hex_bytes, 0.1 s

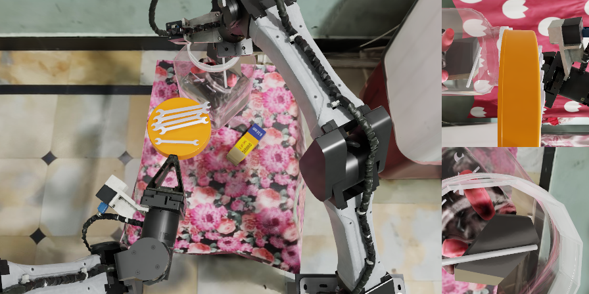R -3 667 448, -20 91 36, -10 -38 92, 21. L -90 662 191, 15 3 99, 2 -100 3, 19. Camera 919, -1 95 32, 100 1 0

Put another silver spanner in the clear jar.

8447ED73F7A78BA8CDC81800800800800800800FFF
